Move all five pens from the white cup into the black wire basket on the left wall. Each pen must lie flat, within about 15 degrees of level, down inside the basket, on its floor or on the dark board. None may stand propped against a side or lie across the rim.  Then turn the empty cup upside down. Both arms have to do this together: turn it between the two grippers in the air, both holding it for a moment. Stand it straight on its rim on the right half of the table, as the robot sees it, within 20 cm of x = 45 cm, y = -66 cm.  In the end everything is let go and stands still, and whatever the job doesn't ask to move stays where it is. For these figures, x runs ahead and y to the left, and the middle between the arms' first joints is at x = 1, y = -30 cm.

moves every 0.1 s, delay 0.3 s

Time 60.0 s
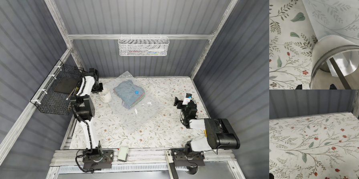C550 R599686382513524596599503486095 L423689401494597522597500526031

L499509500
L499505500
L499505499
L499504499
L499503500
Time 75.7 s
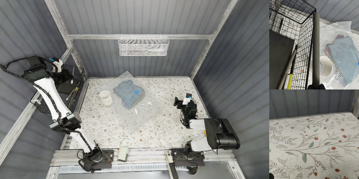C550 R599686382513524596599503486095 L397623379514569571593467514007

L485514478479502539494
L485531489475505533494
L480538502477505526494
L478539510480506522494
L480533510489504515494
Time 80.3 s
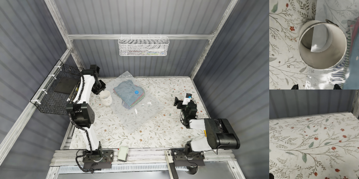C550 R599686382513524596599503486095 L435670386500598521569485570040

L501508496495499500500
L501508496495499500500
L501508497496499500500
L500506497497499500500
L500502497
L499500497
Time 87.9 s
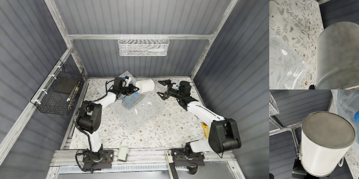C550 R544654386424523561502594467095 L510671394587534536544413477004

R496495501 L504479502511503495497
R496495501 L504480501511503496497
R496496501 L504480501511503496497
R496496501 L504480501510503496497
R496497500 L503482501510503496497
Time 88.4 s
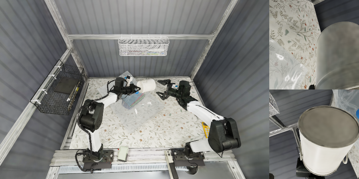C550 R543654386424523561500594465095 L512671395588531535541413472004

R497499499 L503484501508502497497
R498500499 L502488501507501498497
L501492501504500499497
L500495500
L500497499
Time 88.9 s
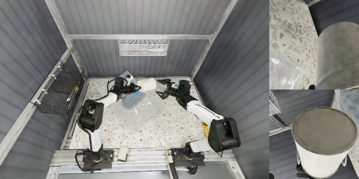C550 R543653386423522560500594466095 L513667396590526535538414466004

L500498499
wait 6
R493499508502505500500
R487498515504509500500
R483500518504508500500
R486499519505506500500 L499502500
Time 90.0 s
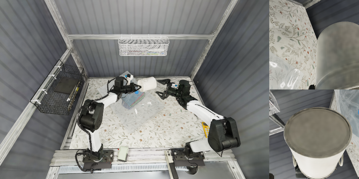C550 R542653386423522560500594465095 L513666396590524536537415464004

R492499521504505500500 L499503500
R494499521504503500500 L499502500
R497501516502502500500
R499504511501502499500
R501502506
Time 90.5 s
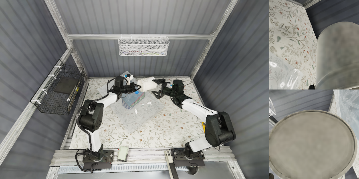C550 R535656391424523561500594465095 L513665396590524536537415464004

R502499505
R502499504
R502499504
R502499504
R502500504
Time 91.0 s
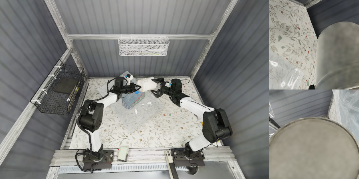C550 R534657393425524561501593464095 L513666396590525536538415465004

R502499503
R501499502
R501499502
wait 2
R499499499501499500460
R499500499500499500460
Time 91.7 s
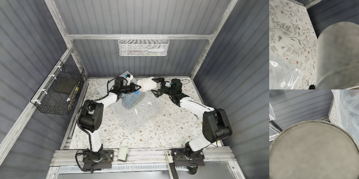C550 R535657394426524563500594465095 L513666396590525536538415465004

R499501499500499500460
R500501499500500500460
R500501499500500500460
hold
hold
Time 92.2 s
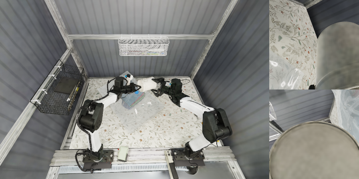C550 R535657394426523563500594466089 L513666396590525536538415465004

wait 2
R500500499501500498490 L501500500502501497497
R500500499501500496490 L501501501503500496497
R500499499503500492490 L503503501504501491497
R500497499504500489490 L504503502505501488497
R501496499506500485490 L507504503507501484497
R502496499507501482490 L509504504508502482497
R503495498507501482490 L510504503509502481497
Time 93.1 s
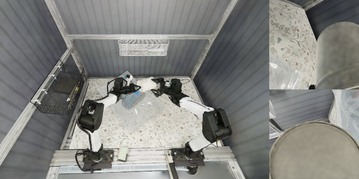C550 R534657394426524563504595469089 L513667396590521538535414462004

R503493498507501482490 L510501503509502481497
R503493497506501485490 L509499502508502484497
R503494496504501488490 L508498500506501487497
R504495496502501492490 L506497499504501491533
R504497497500501495490 L505497498502501494533
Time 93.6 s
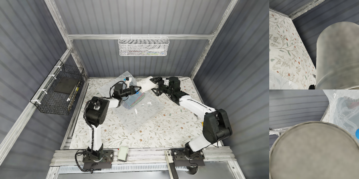C550 R533656395432532566522595477089 L514670397592500539519413454004

R504498497499501497490 L505501499501501497523
R503494498 L504509502
R503494498 L504510502
R503494498 L503510503
R502494499 L502508503
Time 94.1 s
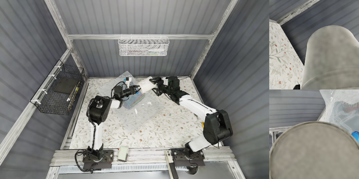C550 R533656394434535567529593480089 L515666397592489537510414449036

R501492500 L500506504
R500491500 L500504504
R499491501 L489499493501502499500
R499493501 L478495481503505498500
R507492507505499499490 L464501476502503499500
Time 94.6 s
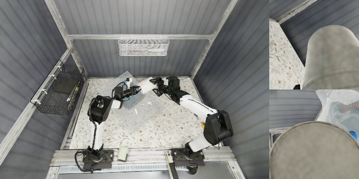C550 R534657394436538566531592478089 L516668396593488536509414449036

R515490513509499496490 L454505475501501500500
R531493522517503487490 L460501484501498500500
R544499527523507480490 L471497491501497500500
R551516526527509469490 L485494494
R555532522528511461490 L492493494
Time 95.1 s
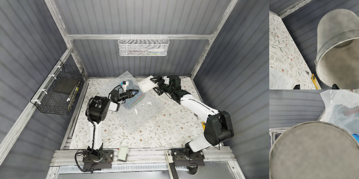C550 R536654395436536568533593483089 L507673391593490534508413452036

R559545514525511454490 L494491495
R562546510524512450490 L495490496
R565540506522512447490 L496490496
R567535502521512446490 L496490496
R566533495516512447490 L497492496
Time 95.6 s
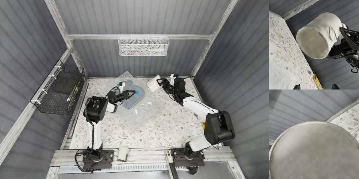C550 R554662402458535583567574502089 L502674391593490536509413452036

R565532490512512449490 L497496498
R554528488508510458490 L498500500
R544524488506508467490 L498502501
R526523492505504481490 L499501501
R512527494504502491490
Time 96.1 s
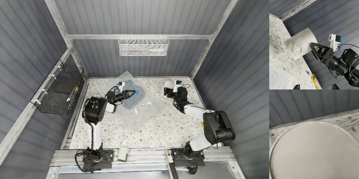C550 R577679400492537593598521501089 L501672389593489536509414450036

R505537495500500497490
R504545494497501499490
R505538494496501499490
R504529494496501500490
R505518495
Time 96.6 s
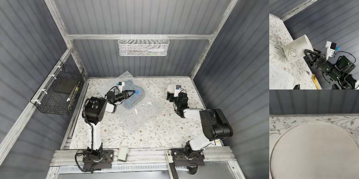C550 R584687397502534594600500498089 L501672389593489536509414450036

R504514495
R504515495497501500514
R504517494497501500507
R504517494497501500506
R504518494496501500500
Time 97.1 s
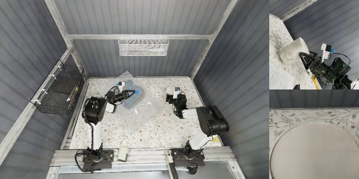C550 R584692397502535594600499498089 L501672389593489536509414450036

R503519493495501500500
R503514494496501500500
R503508497
R502503499
hold
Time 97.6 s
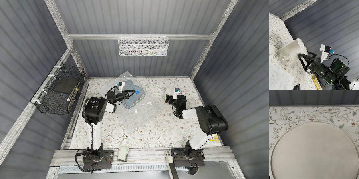C550 R584695396502536593600499498094 L501672389593489536509413451036

hold
hold
R501503489498502500500
R502506478496503500500
R503507464493503500500
R502502456493503500500
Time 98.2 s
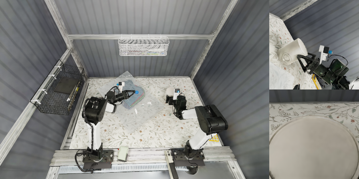C550 R585696396503538593600499497094 L501672389593489536509413451036

R497489457496501500500
R495481458499499500500
R495475472503498501500
R495474483505497501500
R496487493502498501500
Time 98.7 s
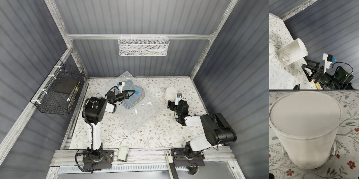C550 R586696381506542591600498494094 L501672389593489536509413451036

R495498495
R495504496497498500500
R495504496498498500500
R495502497
R495502497
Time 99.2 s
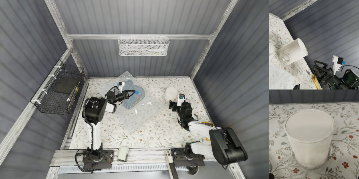C550 R586688377505536593600499495094 L501672389593489536509413451036

R496500498
R498500498
hold
hold
hold
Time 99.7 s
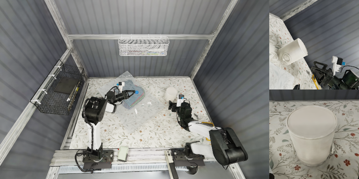C550 R585689376504537593600499496094 L501672389593489536509413451036

hold
hold
hold
hold
hold
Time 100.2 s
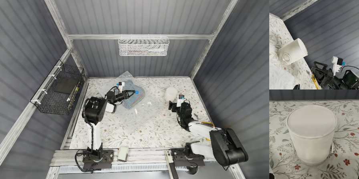C550 R585689376504537593600499496094 L501672389593489536509413451036

hold
hold
hold
hold
hold
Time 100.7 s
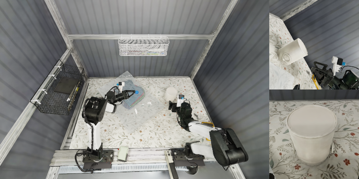C550 R585689376504537593600499496094 L501672389593489536509413451036

hold
hold
hold
hold
hold
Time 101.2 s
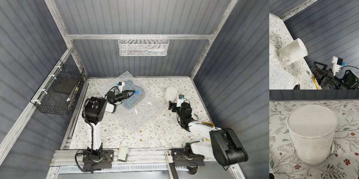C550 R585689376504537593600499496094 L501672389593489536509413451036

done
